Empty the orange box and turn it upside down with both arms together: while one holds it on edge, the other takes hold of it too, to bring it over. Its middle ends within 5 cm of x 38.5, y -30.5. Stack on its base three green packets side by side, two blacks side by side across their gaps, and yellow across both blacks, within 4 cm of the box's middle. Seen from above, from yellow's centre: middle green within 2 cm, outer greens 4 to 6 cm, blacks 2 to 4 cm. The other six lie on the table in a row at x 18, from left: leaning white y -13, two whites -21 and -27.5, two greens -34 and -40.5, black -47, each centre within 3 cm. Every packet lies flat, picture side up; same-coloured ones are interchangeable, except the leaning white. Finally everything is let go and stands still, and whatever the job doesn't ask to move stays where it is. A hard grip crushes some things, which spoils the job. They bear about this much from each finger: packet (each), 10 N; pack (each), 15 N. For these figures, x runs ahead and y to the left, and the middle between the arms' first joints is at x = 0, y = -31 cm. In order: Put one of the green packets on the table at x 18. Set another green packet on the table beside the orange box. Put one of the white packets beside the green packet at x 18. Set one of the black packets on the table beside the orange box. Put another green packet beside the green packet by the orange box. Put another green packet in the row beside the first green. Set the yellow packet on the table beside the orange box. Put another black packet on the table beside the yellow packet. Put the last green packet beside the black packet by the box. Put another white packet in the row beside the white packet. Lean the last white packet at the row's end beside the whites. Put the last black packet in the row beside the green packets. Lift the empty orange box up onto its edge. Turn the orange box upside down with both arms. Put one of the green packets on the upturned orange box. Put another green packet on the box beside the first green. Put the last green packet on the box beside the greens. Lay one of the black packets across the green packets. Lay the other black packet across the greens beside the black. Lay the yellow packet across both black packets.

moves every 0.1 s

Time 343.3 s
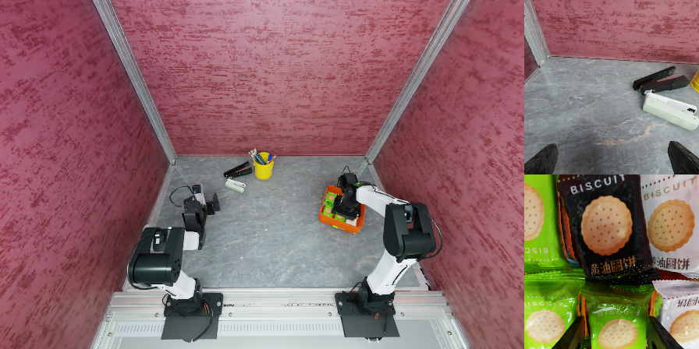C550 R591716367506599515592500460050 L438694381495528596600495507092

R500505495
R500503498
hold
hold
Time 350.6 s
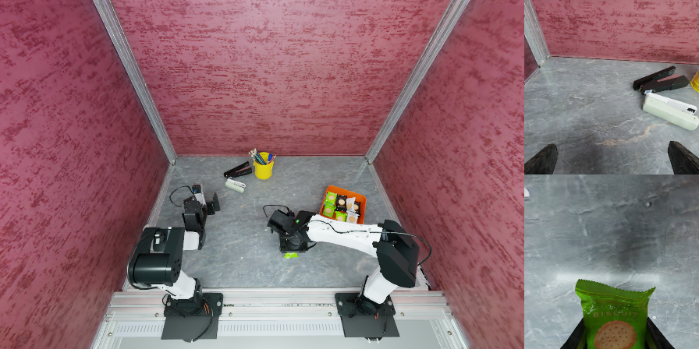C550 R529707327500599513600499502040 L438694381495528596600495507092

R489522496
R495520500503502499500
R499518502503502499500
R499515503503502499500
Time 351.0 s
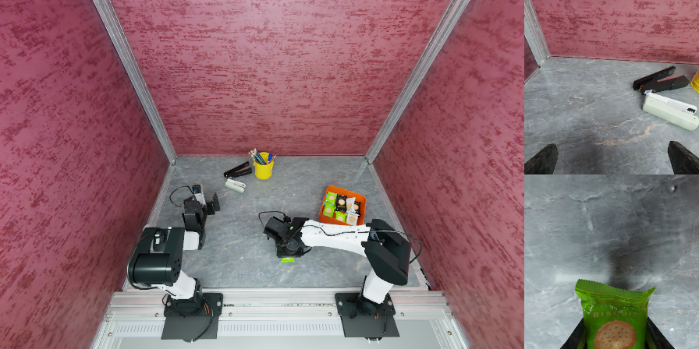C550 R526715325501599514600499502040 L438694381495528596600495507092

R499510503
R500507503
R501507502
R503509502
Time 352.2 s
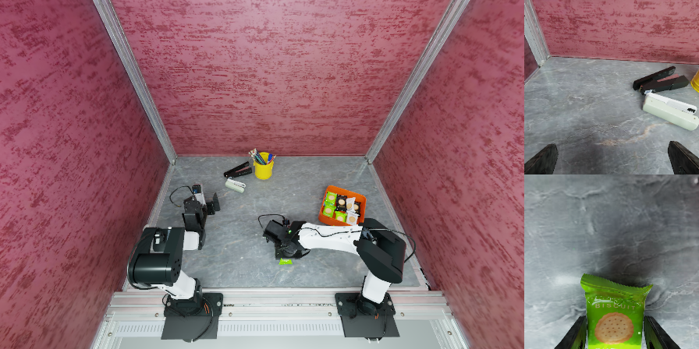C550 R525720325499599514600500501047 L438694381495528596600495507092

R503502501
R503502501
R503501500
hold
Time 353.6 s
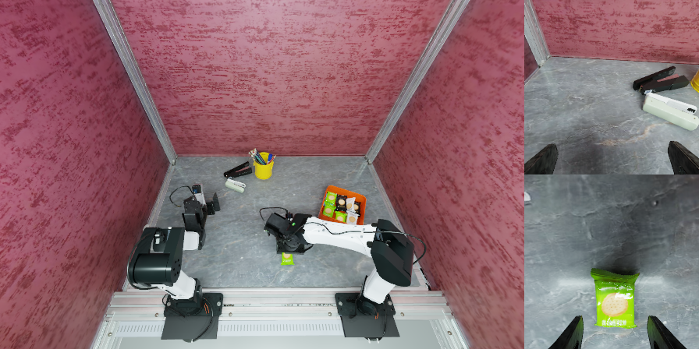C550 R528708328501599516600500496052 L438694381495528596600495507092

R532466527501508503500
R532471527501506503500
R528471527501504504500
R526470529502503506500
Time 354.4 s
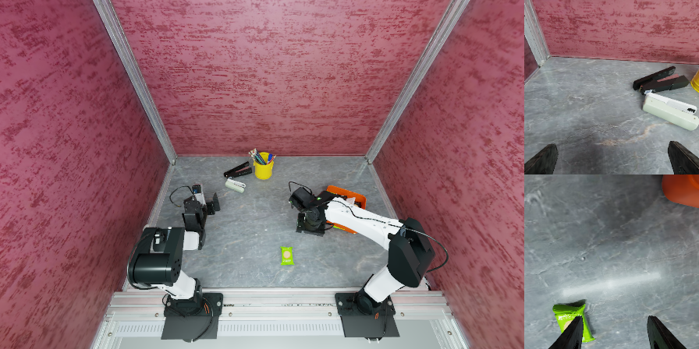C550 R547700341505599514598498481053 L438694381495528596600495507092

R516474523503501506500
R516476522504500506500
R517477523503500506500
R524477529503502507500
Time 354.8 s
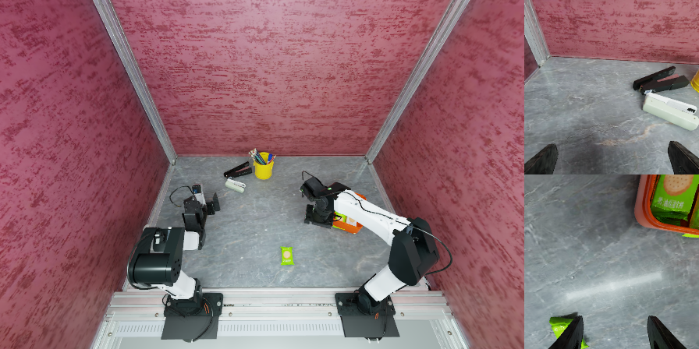C550 R555697348504599514597500475053 L438694381495528596600495507092

R517478525504501506500
R516483524504500506500
R518488524503499505500
R524489530502501506500
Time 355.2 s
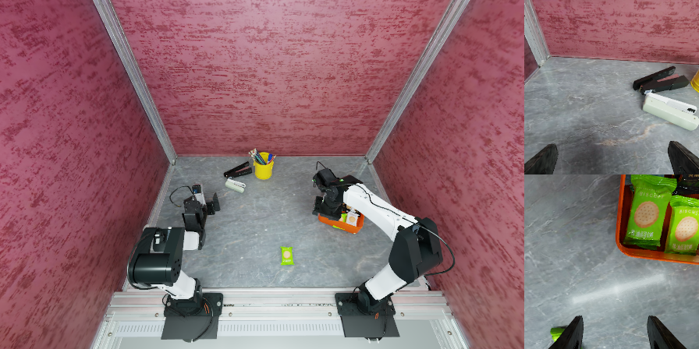C550 R565694356502599515595503469053 L438694381495528596600495507092

R518490527503501505500
R516496526503500505500
R517501526503500505500
R520503532504502505500
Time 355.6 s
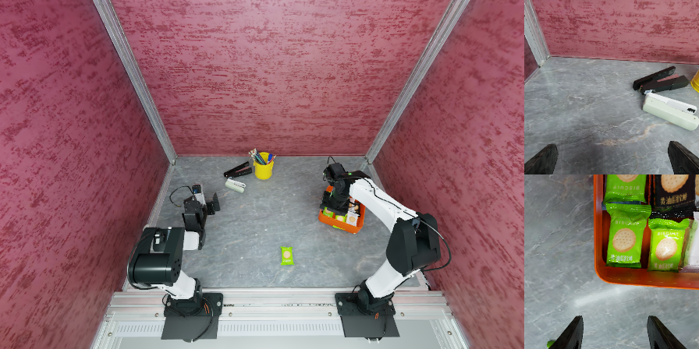C550 R571694361501599514594504465053 L438694381495528596600495507092

R517500530505502505500
R509502527506500505500
R503503523506499505500
R502506521506500505500
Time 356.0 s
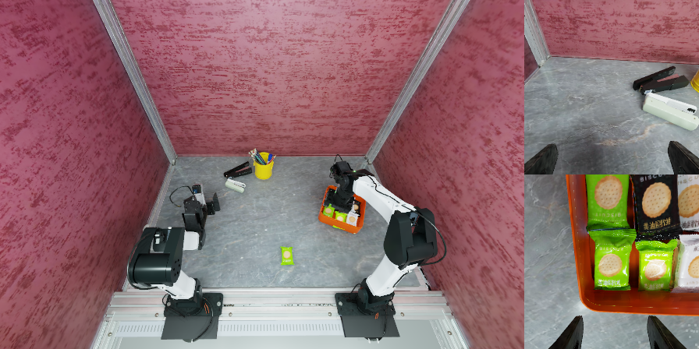C550 R578698367501599514592505460053 L438694381495528596600495507092

R502508519505500505500
R503508516504500504500
R502508513503500504500
R501507512503500504500
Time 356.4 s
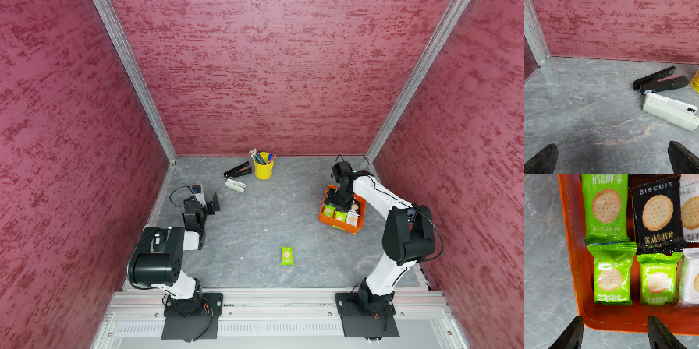C550 R579701370500599516591507458053 L438694381495528596600495507092

R501506511503500504500
R502506511503500504500
R502506510503500503500
R501504509503499503500
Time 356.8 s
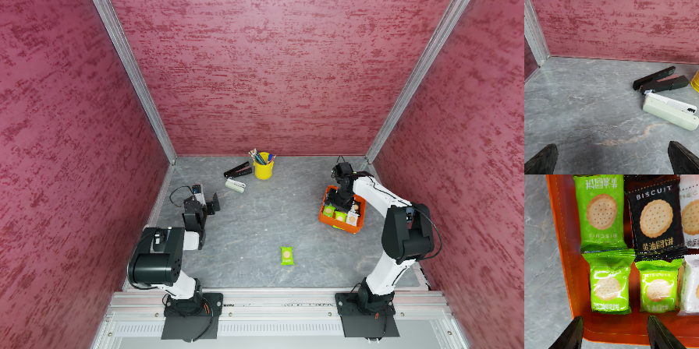C550 R581704371499599516590508457053 L438694381495528596600495507092

R499501508503499503500
R499500508503498503500
R499499507503498503500
R499499507502498503500
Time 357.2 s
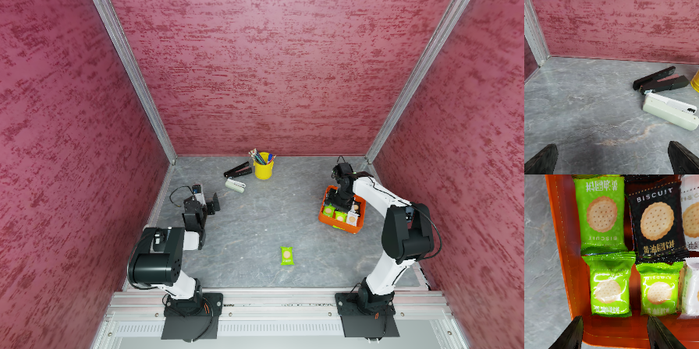C550 R581704371499599517590508457053 L438694381495528596600495507092

R498499506502499503500
R498499506502499502500
R498498505
R499498504
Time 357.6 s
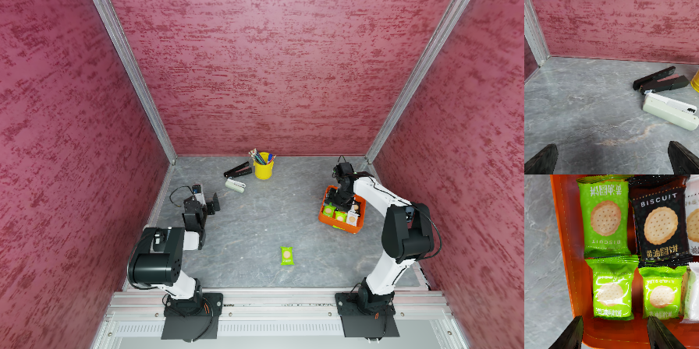C550 R581704372498598518590510458053 L438694381495528596600495507092

R499499502
hold
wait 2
R497508502501499501500
R495515502
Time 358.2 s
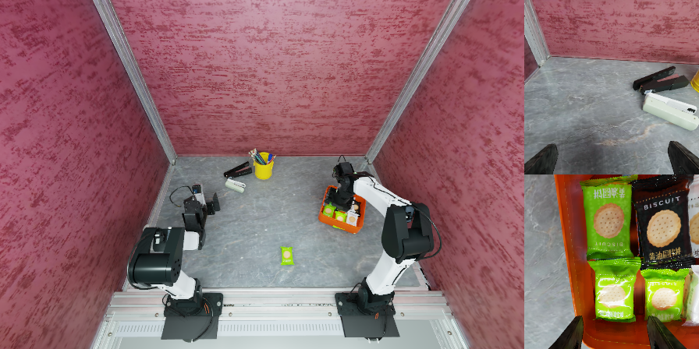C550 R580704373497598519590511458053 L438694381495528596600495507092

R494517501
R495520499
R496517499500500501500
R497516499
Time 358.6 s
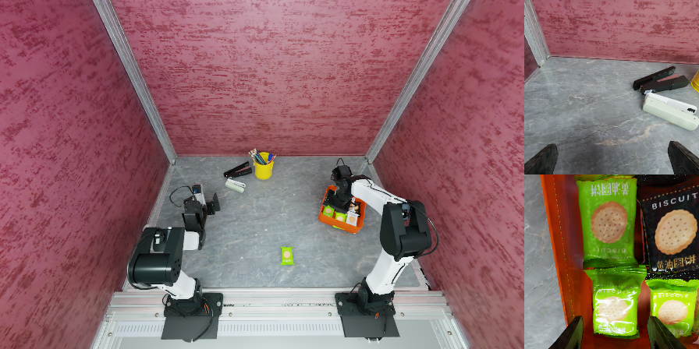C550 R580709374496598519590512458053 L438694381495528596600495507092

R497513499
R497512499
R497512499
R498513497
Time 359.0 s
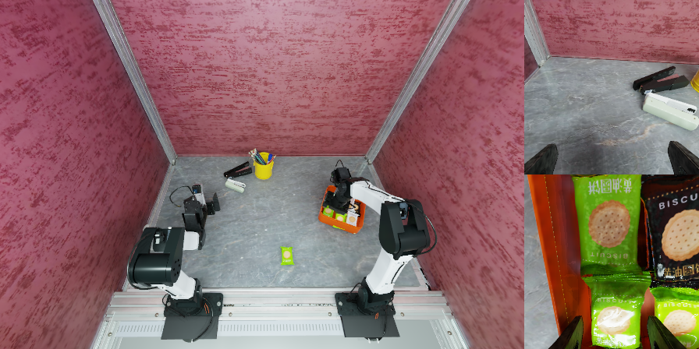C550 R580712374496598520590512459053 L438694381495528596600495507092

R498513496
R498510496
R498507497
R498505497
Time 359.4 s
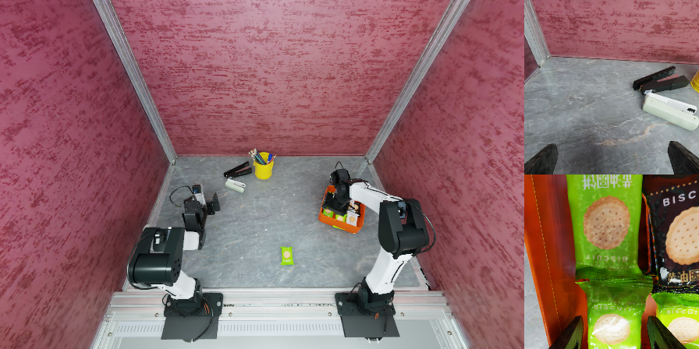C550 R580714374496598520590512459053 L438694381495528596600495507092

R498504497
R498504496
R498504496
R498504497
R498502498
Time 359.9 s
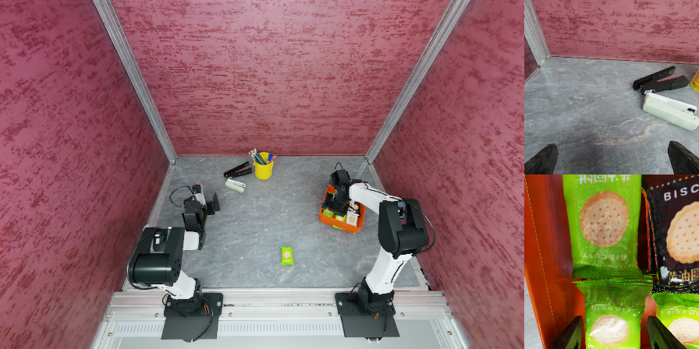C550 R580715373496598519590512459053 L438694381495528596600495507092

R498501499
R498500499
R498500499
hold
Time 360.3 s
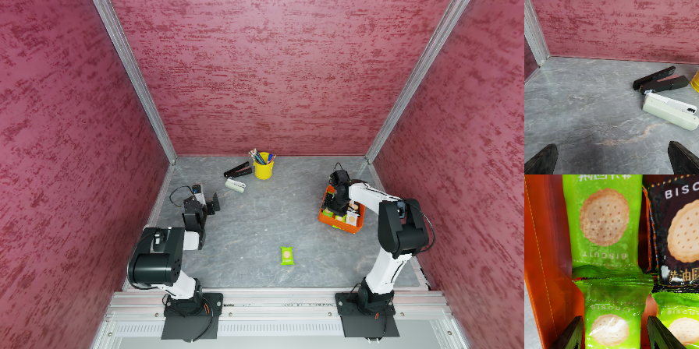C550 R579715373496598519590512458053 L438694381495528596600495507092

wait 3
R503502498498500496500
R506504497496501491500
R508505496494502487500
R508501499495502489500
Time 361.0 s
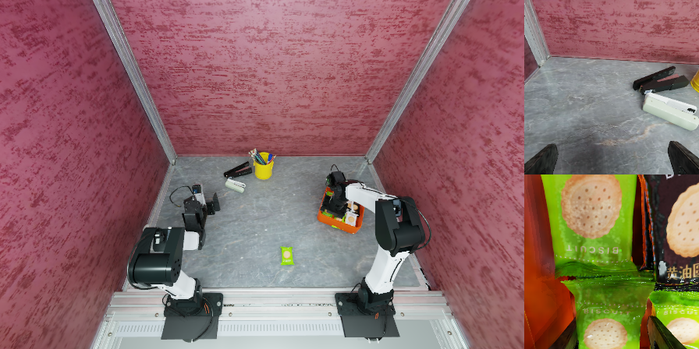C550 R579718372502599515591505458053 L438694381495528596600495507092

R508496502498502492500
R507495502499502495500
R506495502500502497500
R506494503500501497500
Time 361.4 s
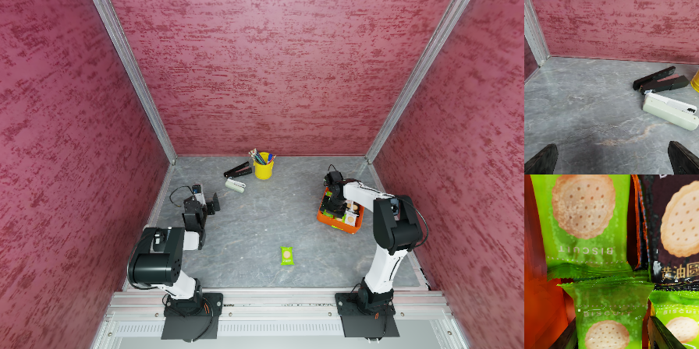C550 R580718371505599513590501457053 L438694381495528596600495507092

R506494503501501497500
R505495503
R504497502501501498487
R503497502500501499487
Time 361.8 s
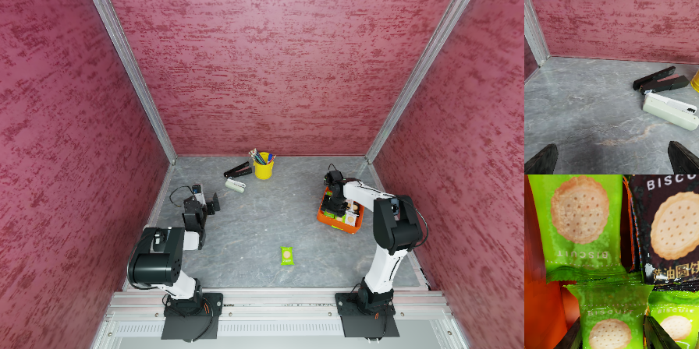C550 R581717372507599513590499457044 L438694381495528596600495507092

R502498502500500500492
hold
hold
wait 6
R500490501
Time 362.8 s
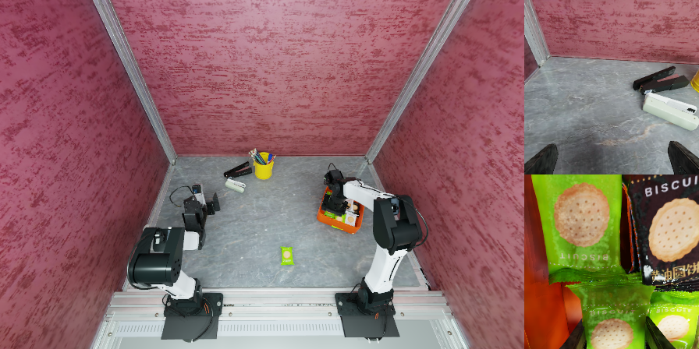C550 R581717372508599513590499457041 L438694381495528596600495507092

R502480501500500500500
R503460503
R503444504
R504432502
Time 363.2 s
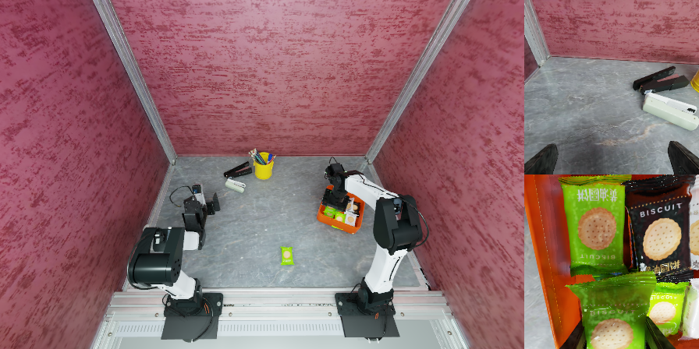C550 R581710374508599513590498457041 L438694381495528596600495507092

R504427496
R504446490
R504468486
R504487485
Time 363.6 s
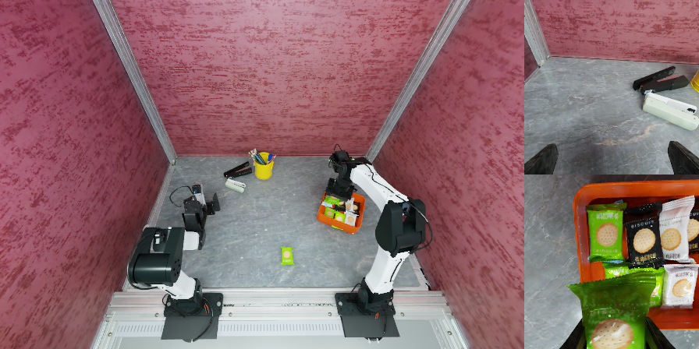C550 R581693376508599514590499457041 L438694381495528596600495507092

R504492489
R503492494
R503491496
R502491498
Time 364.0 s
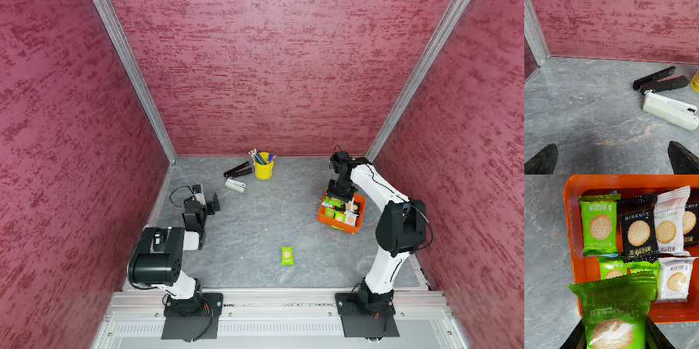C550 R581693374508599512590498457041 L438694381495528596600495507092

R501492499
R500496499
hold
hold
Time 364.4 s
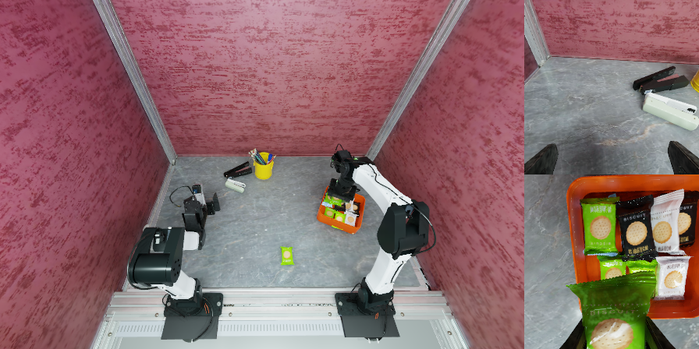C550 R582691374508599513590499457041 L438694381495528596600495507092

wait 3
R488501492500496500500
R475501483500491500500
R466500477501488501500
R471497485502489501500
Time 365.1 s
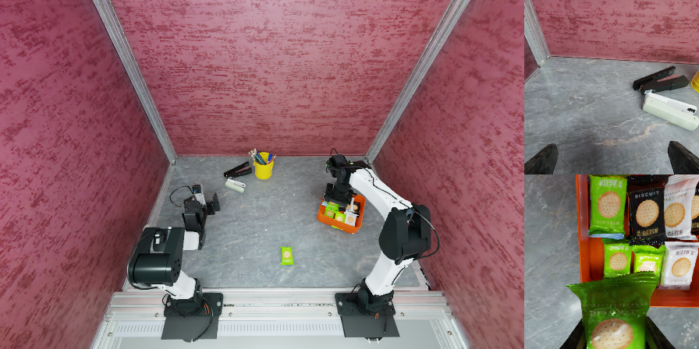C550 R575692367507599512593498464041 L438694381495528596600495507092

R472497486502490501500
R470499485501489501500
R467502479500488500500
R461504476501485500500
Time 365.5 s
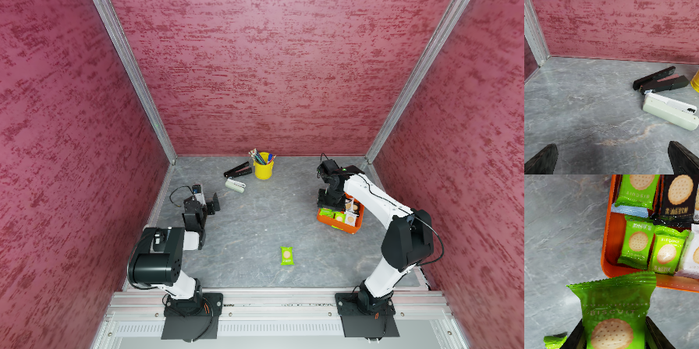C550 R568691362505599513596498474041 L438694381495528596600495507092

R462507477501485501500
R466508479501487501500
R471518485501486501500
R475528488502485501500
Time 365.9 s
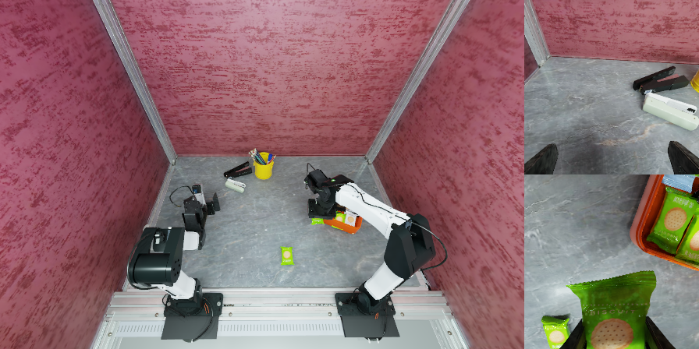C550 R557694354503599514599498490041 L438694381495528596600495507092

R480530492502485501500
R482534496502487502500
R483532502503488503500
R485533504503490503500
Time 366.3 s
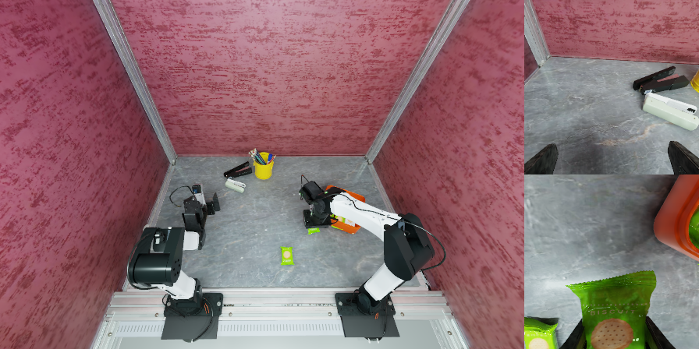C550 R554706349502599513600498504041 L438694381495528596600495507092

R488531505503493502500
R489529506502495502500
R491526505501497501500
R492523504
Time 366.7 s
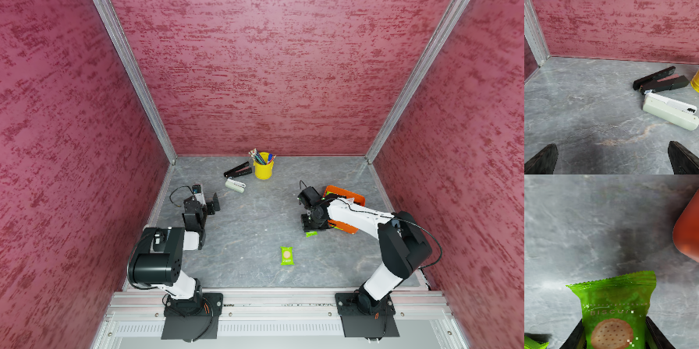C550 R553712350500599515600499508041 L438694381495528596600495507092

R493518503
R494516502
R495516501
R496517500
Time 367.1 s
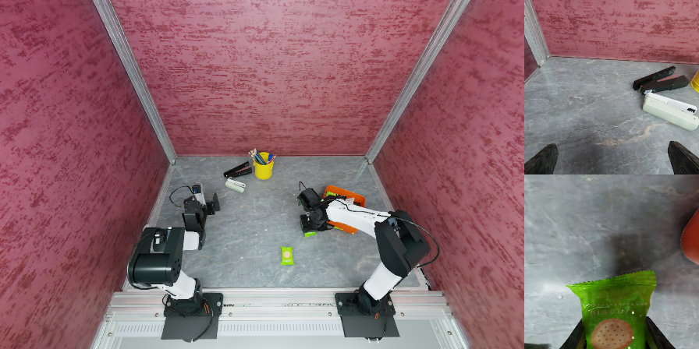C550 R552715351499599517600500508041 L438694381495528596600495507092

R496518499
R496518499
R496518499
R496515498
